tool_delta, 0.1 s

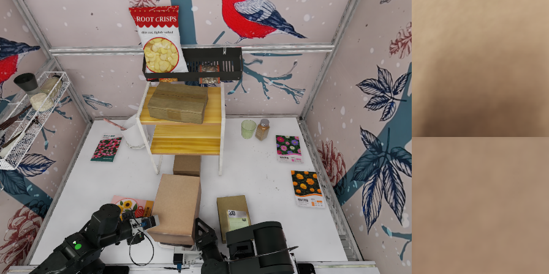R -34 786 269, -41 11 90, 1 -99 12, 50. L -193 780 286, 66 56 49, 29 42 -86, 0. Camera 876, -1 76 65, 100 1 0

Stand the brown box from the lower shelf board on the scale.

R478501494501497498501 L490502489495503502500
